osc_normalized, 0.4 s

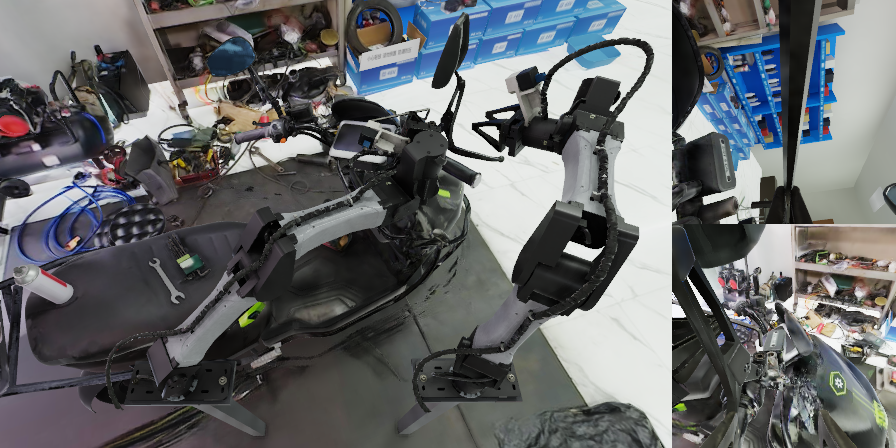R 428 -330 418, 64 70 -31, 72 -69 -7, 50. L 457 -190 405, 100 -1 2, -2 -16 99, 5. Camera -166 -31 950, 55 0 -83, -1 -100 -1

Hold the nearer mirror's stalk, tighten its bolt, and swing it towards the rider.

[0.000, 0.000, 0.000, 0.000, 0.000, 0.000, -0.07, -0.008, -0.016, -0.006, -0.004, -0.002, -0.008, 1.00]
